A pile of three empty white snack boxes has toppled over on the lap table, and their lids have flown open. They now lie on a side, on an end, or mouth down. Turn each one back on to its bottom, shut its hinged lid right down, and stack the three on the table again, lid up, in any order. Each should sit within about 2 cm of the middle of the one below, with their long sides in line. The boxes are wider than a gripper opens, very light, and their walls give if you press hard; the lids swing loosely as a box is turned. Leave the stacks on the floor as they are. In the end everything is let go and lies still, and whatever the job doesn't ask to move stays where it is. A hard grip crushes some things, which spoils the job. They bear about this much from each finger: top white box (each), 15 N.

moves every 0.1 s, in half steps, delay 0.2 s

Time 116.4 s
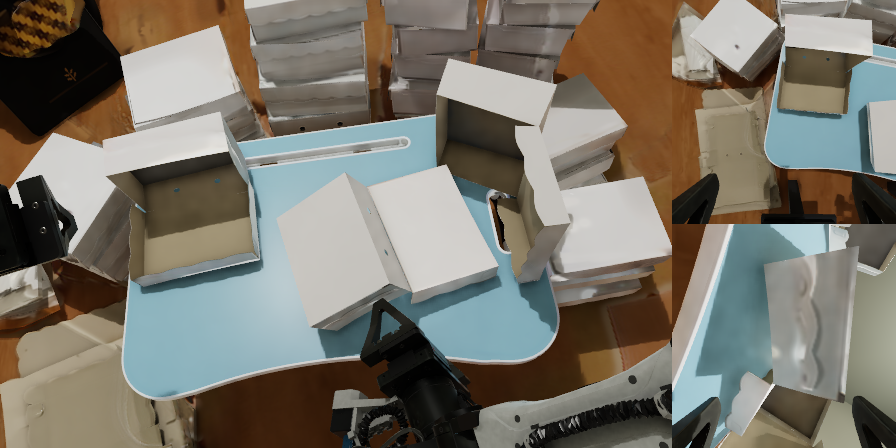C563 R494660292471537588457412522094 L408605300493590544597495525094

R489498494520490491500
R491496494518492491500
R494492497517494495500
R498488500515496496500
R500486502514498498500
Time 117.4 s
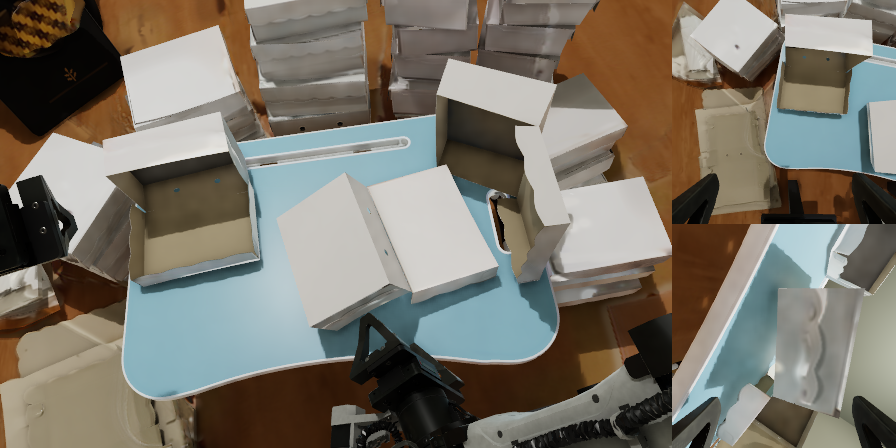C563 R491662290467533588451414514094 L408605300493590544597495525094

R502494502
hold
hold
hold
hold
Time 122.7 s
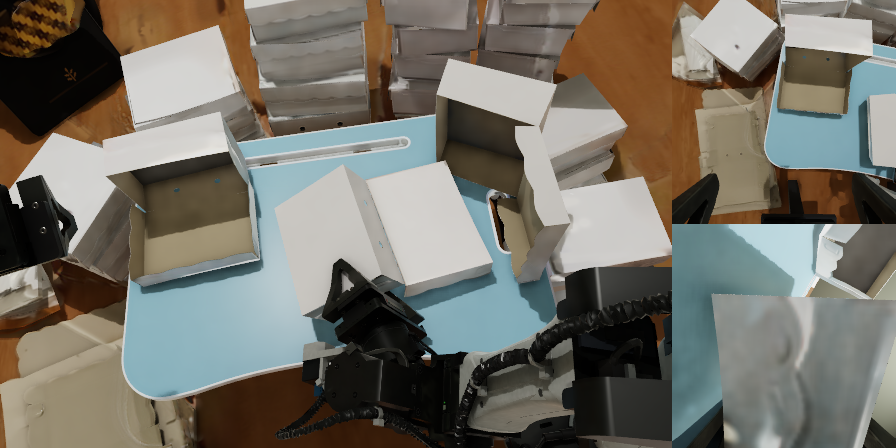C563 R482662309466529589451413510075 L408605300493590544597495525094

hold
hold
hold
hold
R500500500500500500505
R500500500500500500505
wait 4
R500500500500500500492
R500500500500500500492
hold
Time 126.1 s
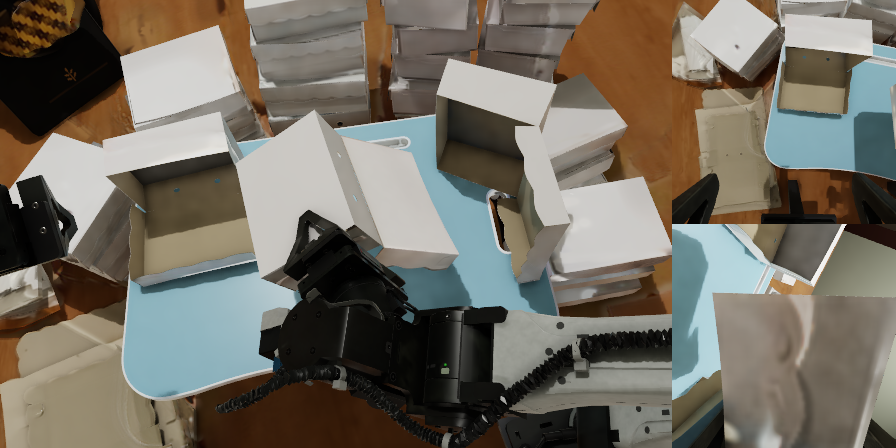C563 R476631311463534587455412515074 L408605300493590544597495525094

R498438502461496516500
R502444500455496517500
R500454500449496518500
R492464497446498522500
R487496494444496520500
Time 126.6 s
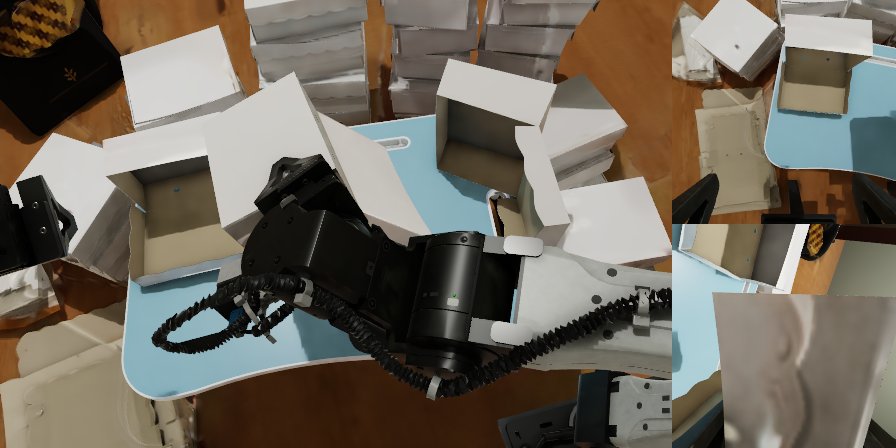C563 R472614314457544579468411532074 L408605300493590544597495525094

R485516492442496519500
R485520492442498521500
R481512491441500525500
R478502488443500527500 L511502508509512506495
R478498488443502529500 L522502518519524509495
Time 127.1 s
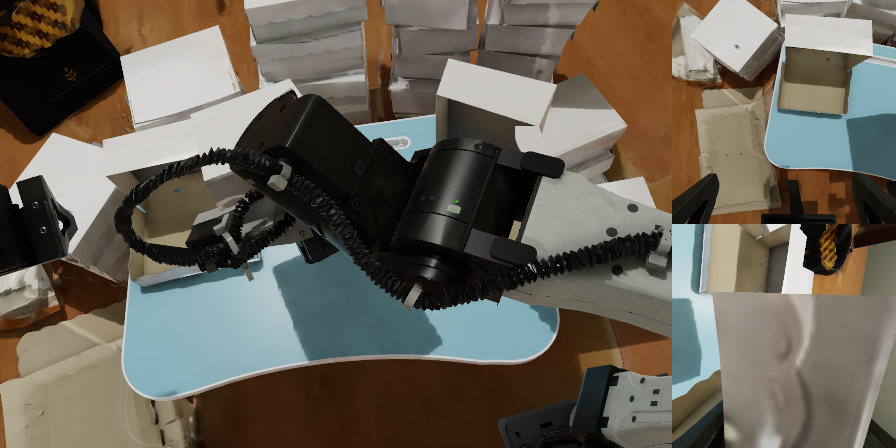C563 R469611317451560563479421558074 L408605300493590544597495525094

R482496487443502529500 L530500525528534515493
R482494487443502529500 L539486533538542518495
R484490487443502529500 L540478539542546519493
R484484485443502529500 L540476543544546519495
R486480486443504527500 L539478547544548519493
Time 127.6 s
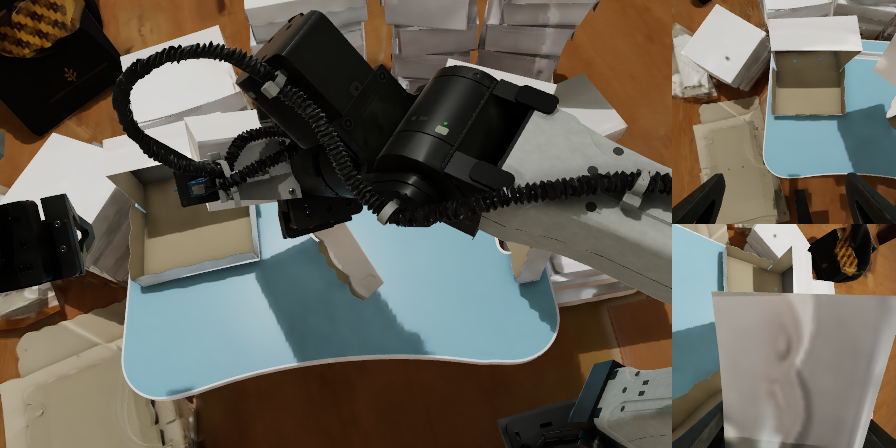C563 R466611319443568546494441580074 L412609302495586551599498512085

R486478484443504527500 L541478547544548519495
R488476484441502527500 L543474545546548519493
R492476485441502527500 L543472545546550519495
R494470485441502529500 L546470544548550520493
R497466483441502529500 L546468544547550522495
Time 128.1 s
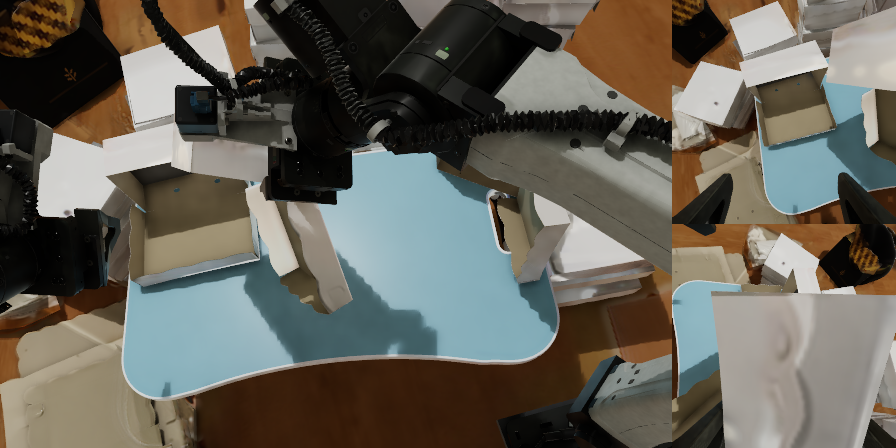C563 R464608321433569527507470595074 L419610308504574567599508485072

R497470483441502529500 L548468542547550522493
R498474486439500529500 L548466540549550522495
R500488488439500529500 L549466538549550520493
R500496490439498529500 L551466536549550520495
R499510492441498529500 L553462537549552522493
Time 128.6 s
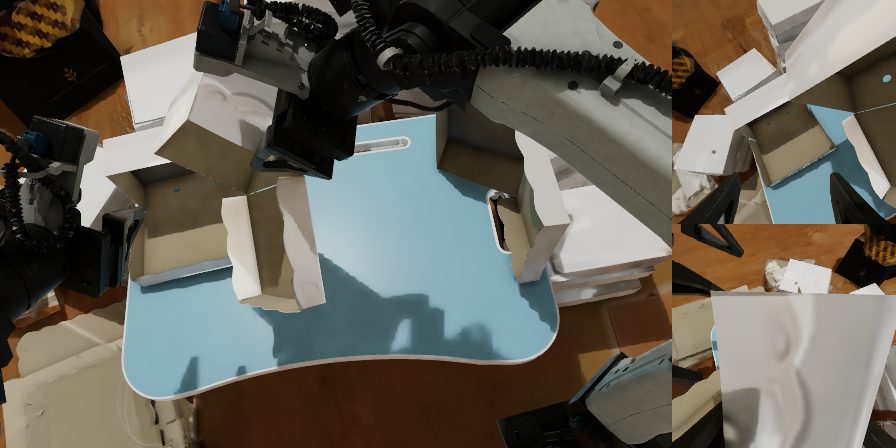C563 R464605323423564510515502599074 L426611314517560578591521464061

R497526495440498531500 L553462535549552522495
R502546498440496531500 L554462533549552522492
R504550501443496529500 L550468530548550520495
R501530496457496526500 L541472523538540516500
R502518490465494527500 L537478522532534513495
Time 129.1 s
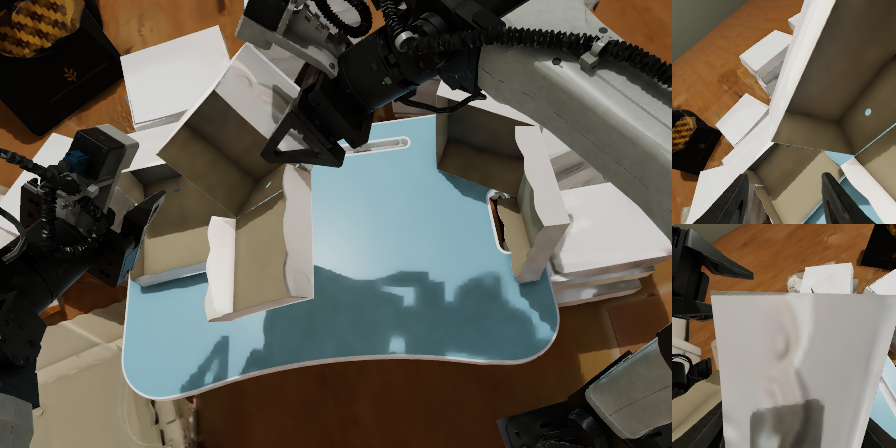C563 R466610325416554496517533593074 L433610319531547583578537450051

R504510486470494526500 L536480518528532513495
R510512489472494524500 L534486515527530510500
R510508489475494520500 L528488513523526510500
R506504487479492519500 L525490510519522507500
R502502484484492514500 L527488510519524507495
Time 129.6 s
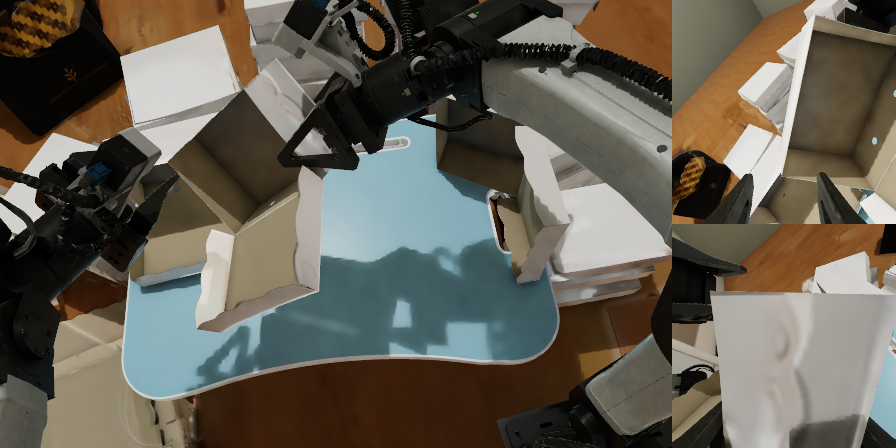C563 R468617327411544489514551585074 L438608322542537583566550444045

R501502484486494510500 L529492511519524507495
R500500486489494508500 L531496511521526507500
R500500486489494506500 L531496509521526507500
R502500484489494506500 L527494508519524507500
R502502484489494506500 L522490503515520506500
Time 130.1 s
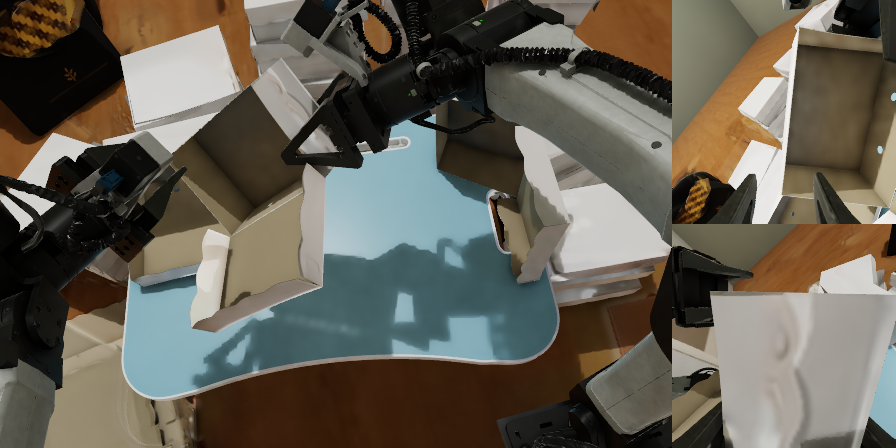C563 R468617327409539487511555583074 L441608325549532581558558442041

R502504486491496505500 L518490501512514504500
R501502492493498503500 L516492499510512502500
R501498496 L514492498508510501500
R500496500 L514496498506508501500
L511498498504506501500
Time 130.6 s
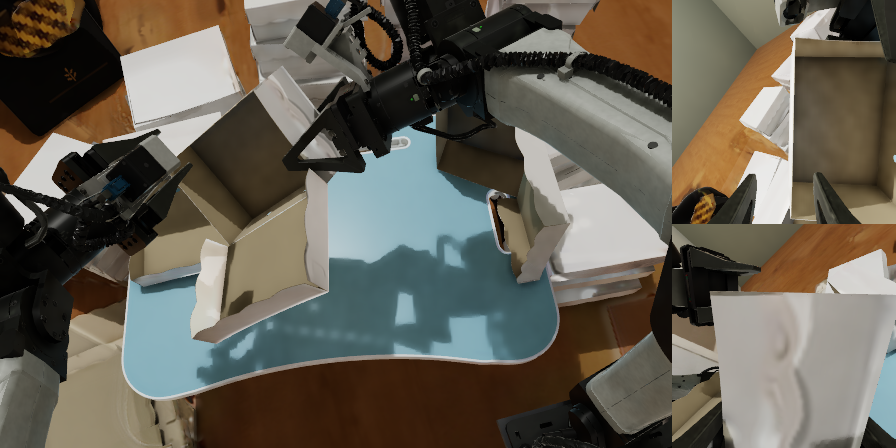C563 R468617325408536483508559580074 L442607325553529580554562442041

L506500499
hold
hold
hold
hold
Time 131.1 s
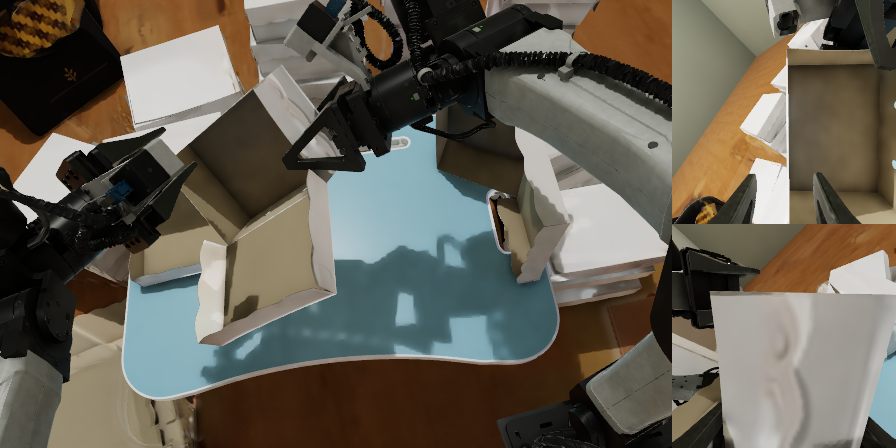C563 R468617325408536483508560580074 L444607325555527579551563442041

hold
hold
hold
hold
hold
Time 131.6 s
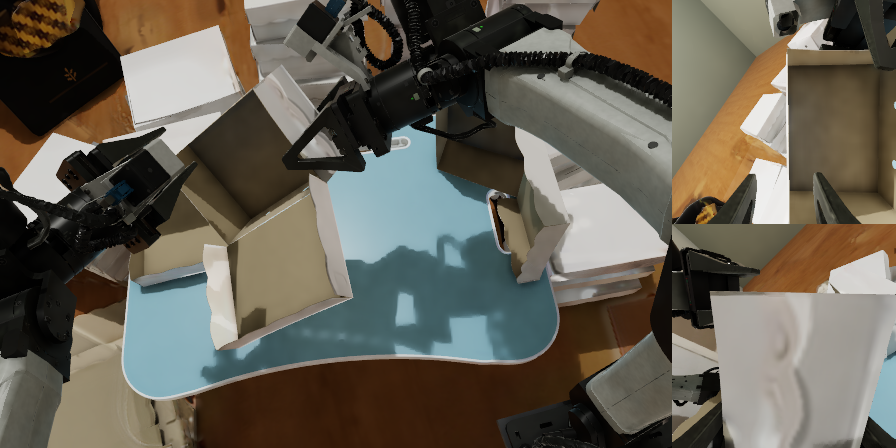C563 R468617325408536483508560580074 L444607325555527579551563442041

hold
hold
hold
hold
hold
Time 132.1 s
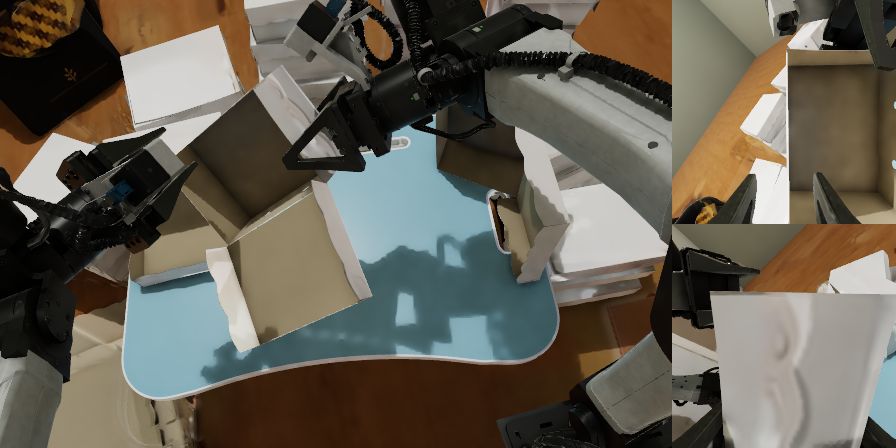C563 R468617325408536483508560580074 L444607325555527579551563442041

hold
hold
L509508518
L519514531
L520514538
L510508538
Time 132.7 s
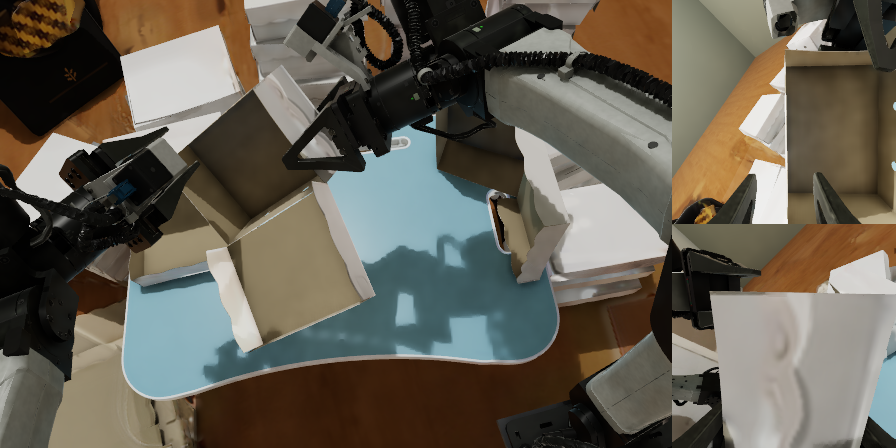C563 R468617325408536483508560580074 L446608326557528577550563441041

L503500535504492501500
L501496531504492501500
L502494527504494501500
L499490522504494499500
L499488522504494499500
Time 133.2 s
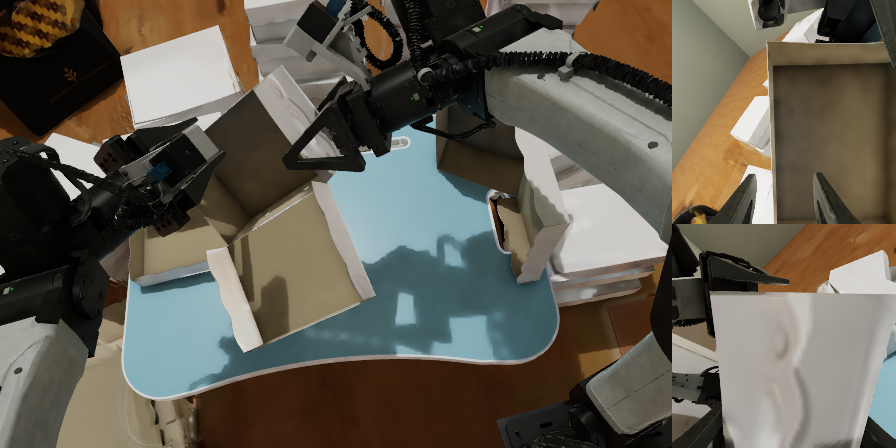C563 R468617325408536483508559580074 L450612331557529577549562439041

L499486522504494499500
L502486523504494499500
L501484522504494499500
L497480518506494499500
L492476515506494499500
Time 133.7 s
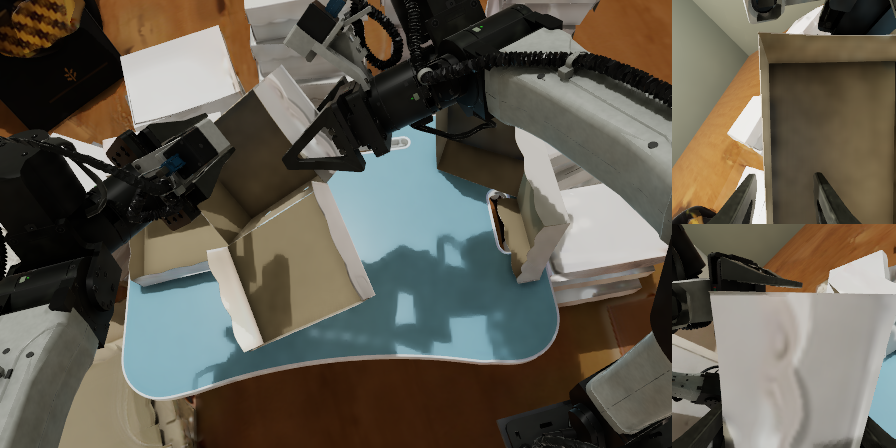C563 R468617325408536483508559580074 L451614334557530576549562439041

L492476513506494499500
L492476511506494499500
L492476511506494499500
L494478509506496501500
L495480507
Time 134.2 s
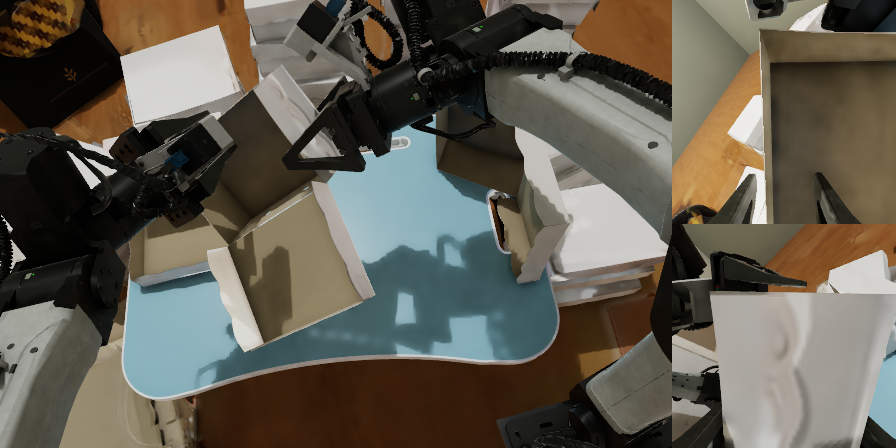C563 R468617325408536483508559580074 L451614335556530577550562440041

L497482506
L499488504
L500496502
hold
hold
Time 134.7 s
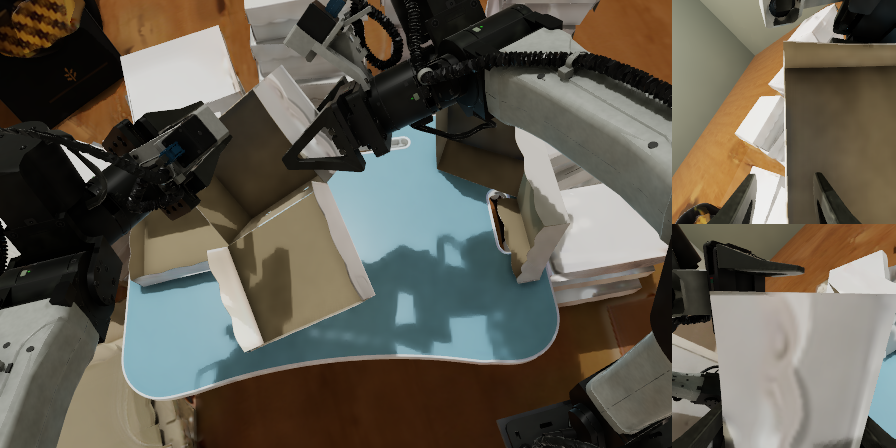C563 R468617325408536483508559580074 L451611336555528579551563442041

L500500500500500500465
L500500500500500500465
L500500500500500500485
hold
hold
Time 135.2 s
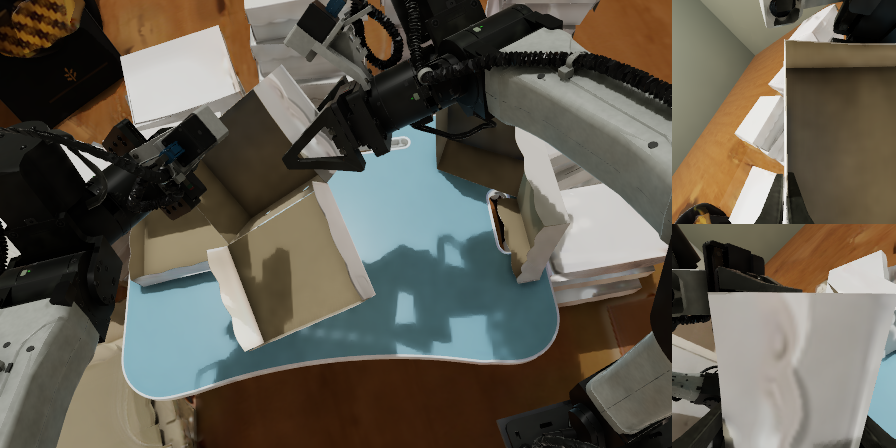C563 R468617325408536483508559580074 L451611336555528579551563442003

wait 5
R500500498500498500520
R500500498500498500520
R500500498500498500511
hold
hold
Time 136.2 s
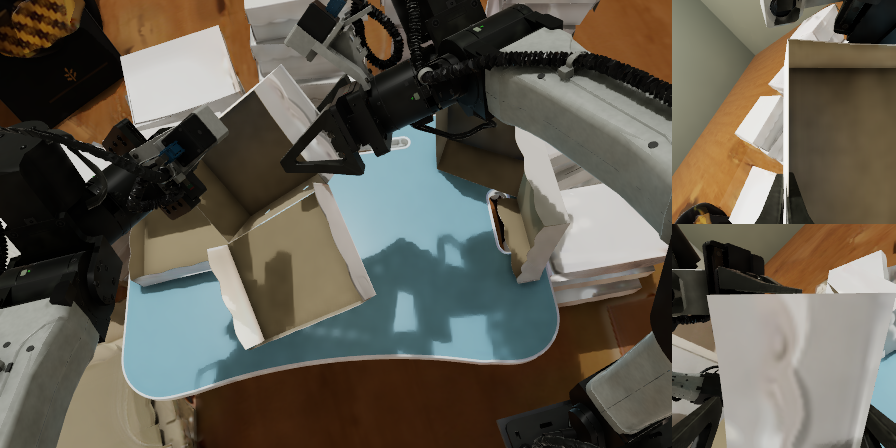C563 R468617325408536483509559580092 L451611336555528579551563442003

hold
R495492503
R491488509
R515474510
R541466510
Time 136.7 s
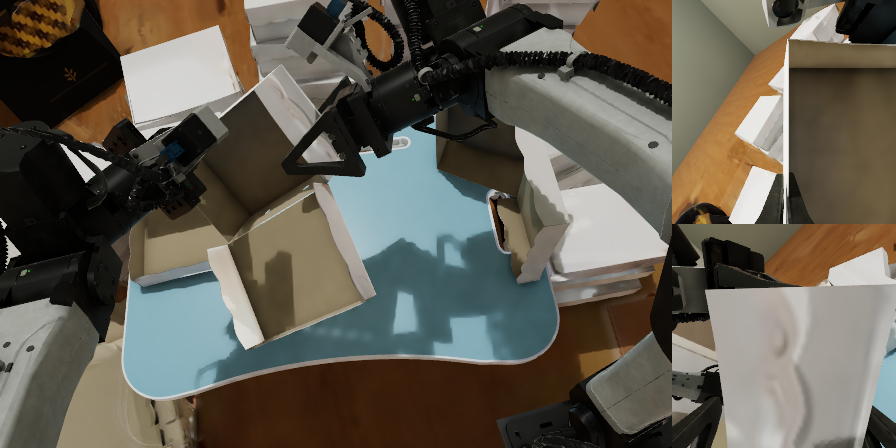C563 R468617325408536483509560580092 L451611336555528579551563442003

R566464508
R577462502
R554476490494496499500
R541474468494494499500
R536470451494494497500
